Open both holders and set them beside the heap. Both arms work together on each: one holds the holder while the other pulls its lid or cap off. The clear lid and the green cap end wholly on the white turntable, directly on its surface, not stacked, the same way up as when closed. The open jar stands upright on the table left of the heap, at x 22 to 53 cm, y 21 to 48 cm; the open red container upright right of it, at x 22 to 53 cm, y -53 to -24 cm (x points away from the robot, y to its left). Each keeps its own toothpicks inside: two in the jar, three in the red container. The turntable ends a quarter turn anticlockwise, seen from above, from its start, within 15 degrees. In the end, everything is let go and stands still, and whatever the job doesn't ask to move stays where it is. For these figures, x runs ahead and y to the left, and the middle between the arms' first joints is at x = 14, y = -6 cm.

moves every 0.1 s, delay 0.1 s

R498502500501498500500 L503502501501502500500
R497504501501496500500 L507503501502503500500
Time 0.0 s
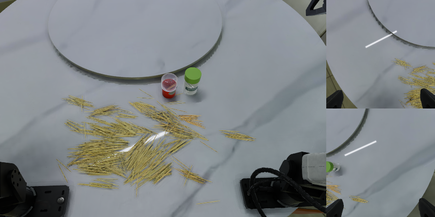C558 R586559345498587549600501503094 L410561337499588548600500502094

R491510502503491500500 L516508503505508500500
R486512505507485501500 L524508505508513500500
R480514507510479502486 L534507506513518499486
R476512509514475502486 L539505509517521498486
R473512512516472503493 L544507512518523497492
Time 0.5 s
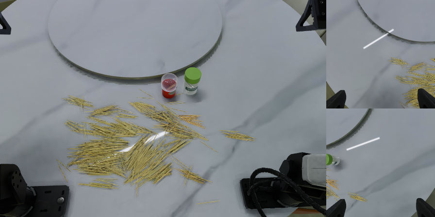C558 R583568344491588546599502515084 L416568337505587548600500491084

R471512513517471504500 L545506514519524496500
R471511515517470505500 L545505516519525495500
R470510515517470505500 L545504516519525494500
R469509514517470506500 L546502516520526493500
R468509513517470507500 L548501515520526492500
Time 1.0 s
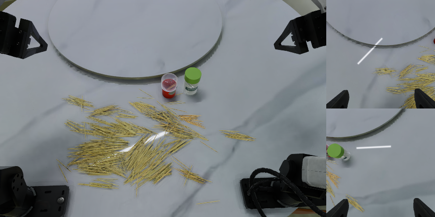C558 R575580346472583548590505544081 L432577339523580555593498464079

R466508512516470508500 L549501514520526491500
R465508512515469508500 L550500513520526490500
R465509512514469509500 L550499513519526489500
R463512511512469510500 L550498512519527488500
R462513509511469511500 L550498512518527487500
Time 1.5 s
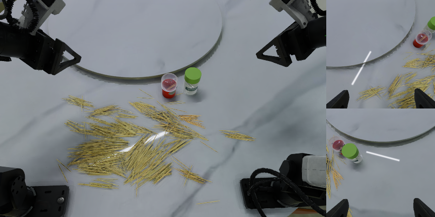C558 R566588350451575545571504571081 L448585342546569556579497439079

R462513508511469512500 L551502512517527487500
R462513507511470512500 L551504511515527486500
R463513505510470513500 L551503509515527486500
R463512504509470513500 L551501509515527485500
R464512503508470514500 L551501507515527484500
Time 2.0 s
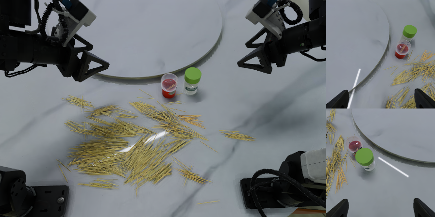C558 R555597354431567529543506590081 L465593346569556546558495419079

R464508504508471514500 L549501506514527484500
R467502505508474514500 L545500503513525485500
R473496503507480513500 L535495501511521487500
R477497498504484512500 L529495499510517489500
R480497495501488511500 L525495499509514490500
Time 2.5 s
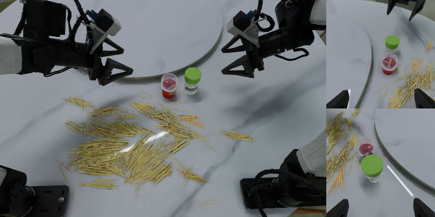C558 R545606357420559510514502599081 L480599349585543530536494407079

R482499495499490510500 L523498499508513491500
R483498495498491509500 L520499498506511492500
R486496496498493508500 L515497498505509494500
R487494495498495508500 L512496497505507495500
R488495494497496507500 L510498497504506495500
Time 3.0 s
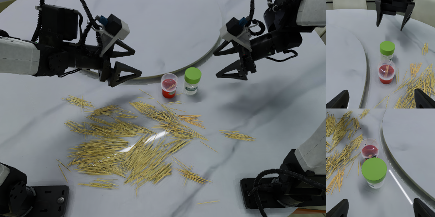C558 R541610358417556503504499600081 L486601350590537524527496404079

R489496495497497507500 L510500497503506496500
R488499495496497507500 L510504496502506496500
R488501496497497507500 L510505495501506497500
R490499497497498507500 L508503495501505497500
R491497497497498507500 L506501494501505497500
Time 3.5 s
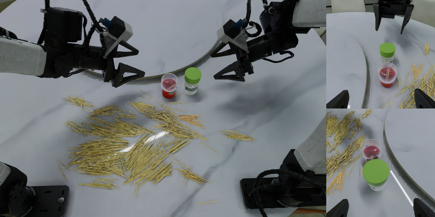C558 R539611357417556501502500600081 L488603351591535523525499403079

R492495496497499507500 L505499494501504497500
R492495496497499507500 L505499493500504497500
R493495496497499507500 L505500493499504497500
R493495495497499507500 L504500493499504498500
R493496495497499506500 L503501494499503498500
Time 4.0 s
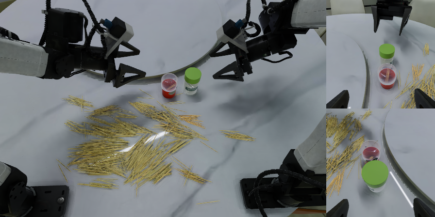C558 R539611358416554501501500600081 L489602351592533523524500403079

R495498495497499504500 L502501496
R497499496498499502500 L501501498
R499500497 L501500500
R500501497
R501501497
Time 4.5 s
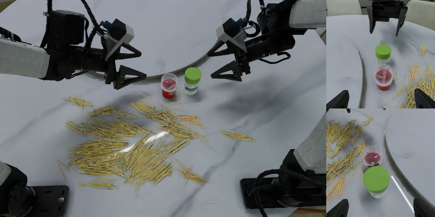C558 R537610357414550500501501600081 L489603349593532520522499402079

R501501497
R501501497
R501501498
hold
hold
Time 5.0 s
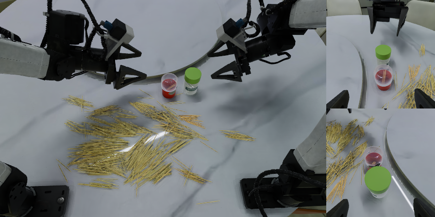C558 R537610356414550499500502600081 L489603349593532520522499402079

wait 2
R498503500
R495506499
R488513499
R482517501
R485512506503501500500
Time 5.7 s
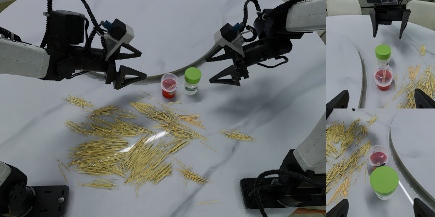C558 R535613353414550496499505600081 L489603349593532520522499402079

R486510510504502500500
R487509513505503500500
R486510511504503500500
R487509511504502499500
R489506513505503499500
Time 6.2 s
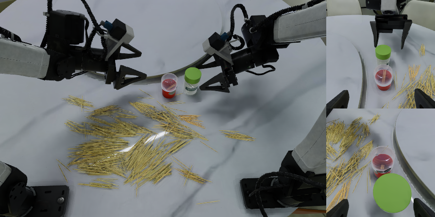C558 R529618352414550495498506600081 L489603349593532520522499402079

R491505513505503499500
R492505512505503499500
R492505513505503499500
R494504513505502499500
R495504512505502499500
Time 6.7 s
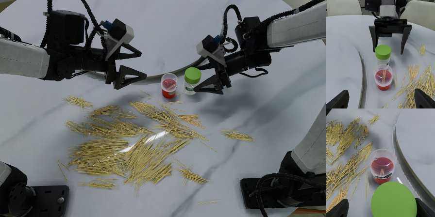C558 R525620352413549495498507600081 L489603349593532520522499402079

R495503512504502498500
R496502511505502498500
R498502511504502498500
R499501511505503498500
R500501511504503498500
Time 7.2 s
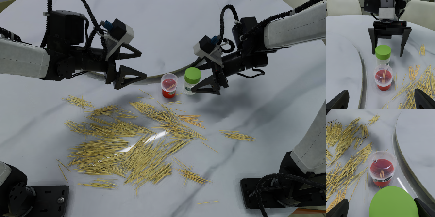C558 R524620352413549495498507600081 L489603349593532520522499402079

R500501511505502498500
R500500511505502499500
R500500510505502499500
R500499508504501499500
R500499505
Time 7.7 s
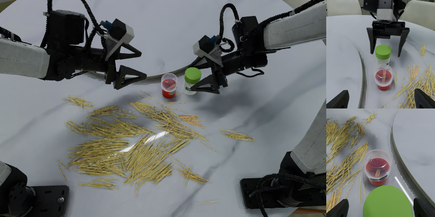C558 R524621354414550498500504600081 L489603349593532520522499402079

R500499502
hold
hold
hold
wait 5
R499499500500500501460
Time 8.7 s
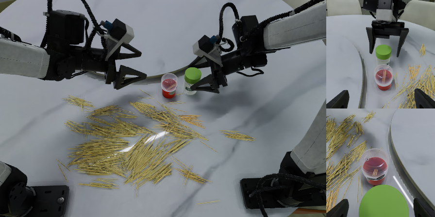C558 R524621354414551499500503600081 L489603349593532520522499402079

R499499500500500501460
R499499500500500500477
R500499501500500500490
R500499501500500500490
R500499501500500500490
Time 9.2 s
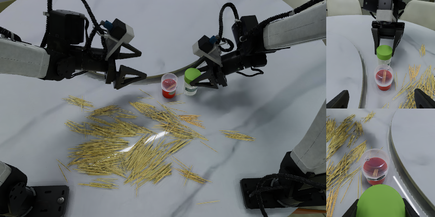C558 R524621354414551499500503600048 L489603349593532520522499402079

R500495501
R500492501
R501481500
R502470498
R505459496
R507450494
R507447491
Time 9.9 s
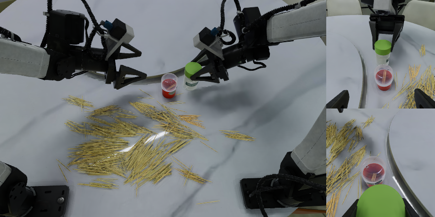C558 R524614356414551499500502600048 L489603349593532520522499402079

R506450487
R500454484
R494457482497499500490
R484465484497499500490
R474472486497499500490
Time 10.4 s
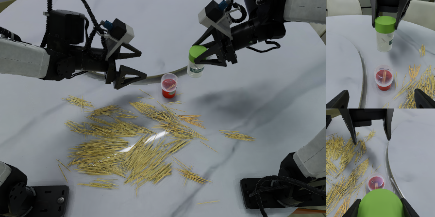C558 R523596354414550500499499600048 L489603349593532520522499402079

R466481492496500499490
R463487499498502499490
R461489507501503500490
R460492511502504500490
R459496511503504501490
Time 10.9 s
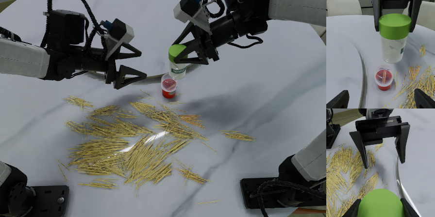C558 R508592349414551493495505600048 L489603349593532520522499402079

R460502510503504500490
R472504510502505500490
R477504511502505500490
R480503511503505501490
R480504509503504501490
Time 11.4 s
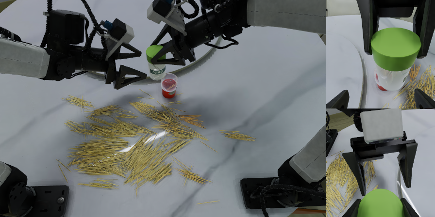C558 R496592348415551493495505600048 L489603349593532520522499402079

R481504507503503501490
R487503508503503500490
R490503509503503500490
R490503508503503500490
R489501508503502501490
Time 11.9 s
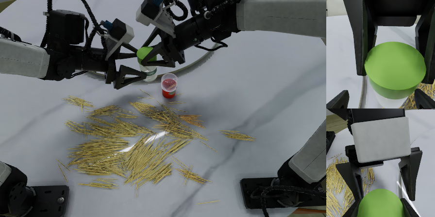C558 R490593347415552494497505600048 L489603349593532520522499402079

R488500507503502501490
R488500508503502501490
R489499509504503501490
R492498510504502501490
R494496511504502502490
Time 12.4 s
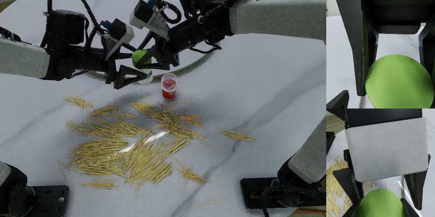C558 R487595346415552494497506600048 L489603349593532520522499402079

R496496511504502502490
R497497510504502501490
R497496510504502501490
R497497509504502501490
R498498506503501501490
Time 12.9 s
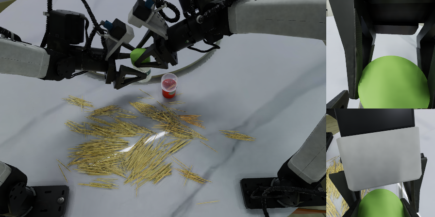C558 R486594348415552496498505600048 L489603349593532520522499402079

R499499504
hold
hold
hold
hold
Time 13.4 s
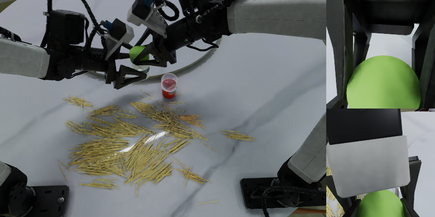C558 R485594349414551497498503600048 L489603349593532520522499402079

L500500499500501500460
L500500499500501500460
L500500499500500500475
L500499500500500500489
L500499500500500500489
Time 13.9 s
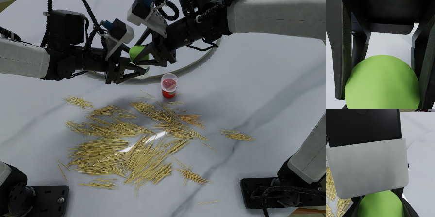C558 R485594349414551497498502600048 L489603349592532520522498402046

L500499500500500500490
R500498499 L500499499500502500490
R500496499500497500490 L500499499500503500490
R500493499501495500490 L500499499500505500490
R500490498501492500490 L500500498500508499490
R500489495501490501490 L500503495500510499490
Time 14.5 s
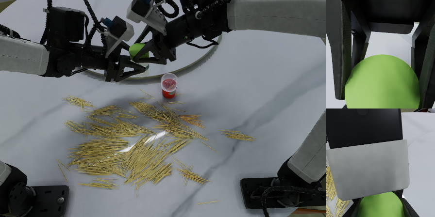C558 R485593350415552498498501600048 L489602351592533520521499402046

R500488492500489501490 L501505492499511499490
R500489490499490502490 L501506489498510500490
R500487489499490503490 L501507489498510500490
R499487489499489503490 L500510488498510501490
R499487490499490503490 L500511488497509501490
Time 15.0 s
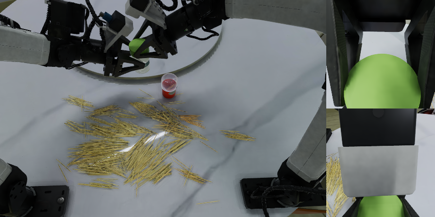C558 R485590351416554493491498600048 L489599352594531513513501401046

R499487490498490504490 L499513488497508501490
R499486489498491504490 L500514487496508501490
R499487490498493504490 L499514489496506502490
R498487491498494505490 L499514489496505502490
R498487492498495505490 L499514490496503502490
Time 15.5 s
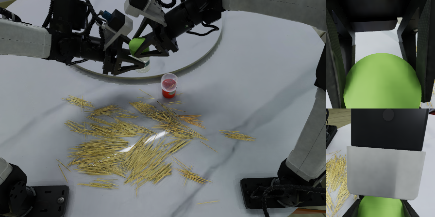C558 R485590351417555488485498599048 L490599351595530507507502400046

R498487492498496505490 L499514490496502502490
R498487493499496505490 L499512492496502501490
R499489494499497504490 L499509493496501501490
R500492496499498503490 L500502495
R501495496 L500498497
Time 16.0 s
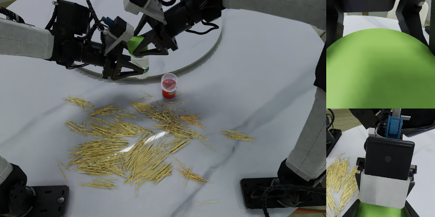C558 R484587350416552485482499598048 L489603349594533504505498400046

R502498497 L500495500
R502499498 L500495500
R502500499 L500494501
R502500499 L500494501
R502500499 L501494501
R502500499 L501494502
R502500499 L500494502
